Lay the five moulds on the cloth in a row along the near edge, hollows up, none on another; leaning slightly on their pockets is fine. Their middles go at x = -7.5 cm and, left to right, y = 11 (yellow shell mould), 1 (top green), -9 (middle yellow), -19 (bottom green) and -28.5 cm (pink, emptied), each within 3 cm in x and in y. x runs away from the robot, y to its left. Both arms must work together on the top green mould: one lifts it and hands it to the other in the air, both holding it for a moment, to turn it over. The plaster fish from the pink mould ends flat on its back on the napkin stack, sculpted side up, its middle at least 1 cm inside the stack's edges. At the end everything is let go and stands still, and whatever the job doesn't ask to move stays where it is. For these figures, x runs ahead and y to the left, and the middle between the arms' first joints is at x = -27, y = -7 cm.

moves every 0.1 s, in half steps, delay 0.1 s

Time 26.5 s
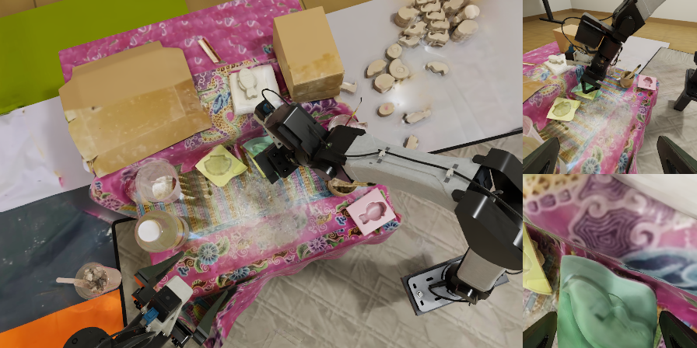C576 R507703314462587531574508567092 L479656249561531572576499435091

hold
R500500500500500500495
R500500500500500500495
R500500500500500500490
R500500500500500500490
R500500500500500500490
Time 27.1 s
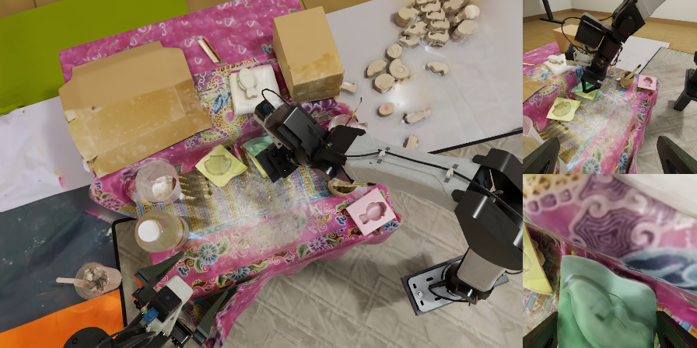C576 R507703314462587531574508567084 L479656249561531572576499435091

R500500500500500500490
R500500500500500500495
R500500500500500500495
R500480500500500500495
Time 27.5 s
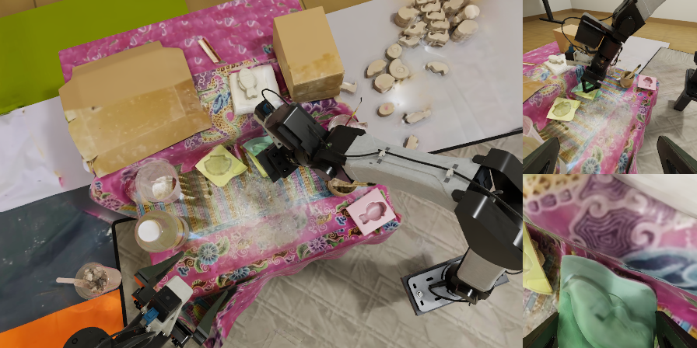C576 R507703314462587531574508567082 L479656249561531572576499435091

R501458498500500500505
R505416487497500507500
R507376475494502517500
R504364456482504540500
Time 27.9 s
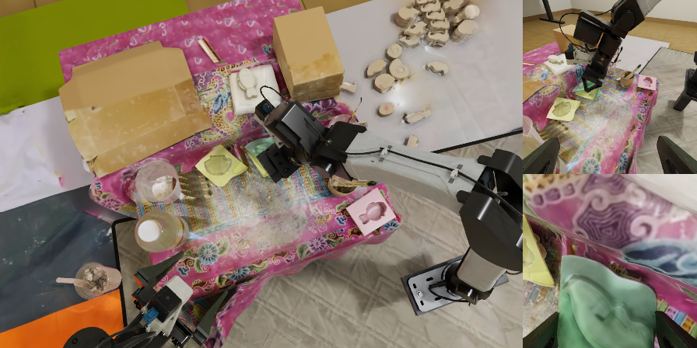C576 R509700312465590527574508567082 L479656249561531572576499435091

R495368447472508562500
R506402429456510569500
R523438417443510564500
R527450412436510561500 L518502514502504494500
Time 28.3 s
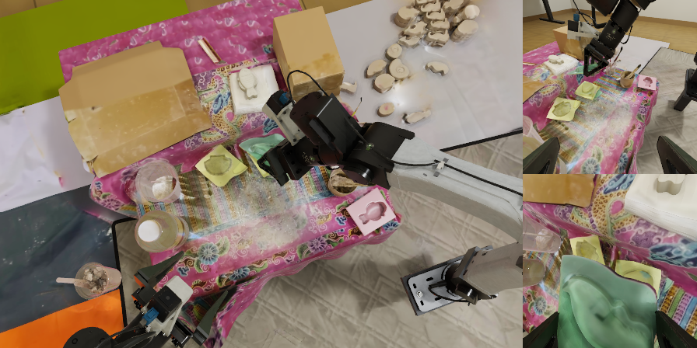C576 R507680304439577519567536565082 L479656249561531572576499435091

R524442409434508565500 L536504524502506488500
R523434408434508567500 L557524541497506480500
R527436408432506564500 L566554556487504473500
R531444409430504559500 L569568561481502471500
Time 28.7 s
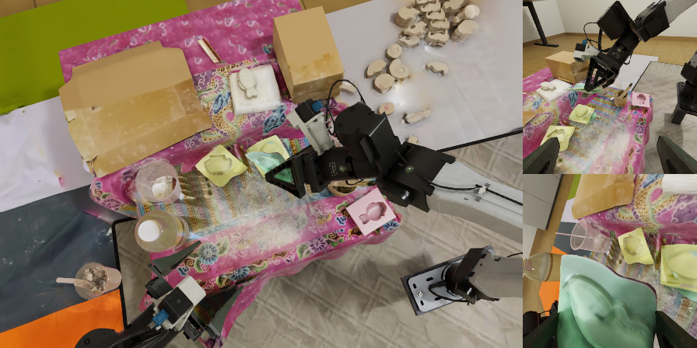C576 R508671294417556507551568552082 L486649251569518570571504429091

R531452413427504556500 L566572562477500472500
R532464422431504546500 L563570559478500474500
R530474432432502536500 L562568556480502475500
R525484441440500528500 L551568545477500481500
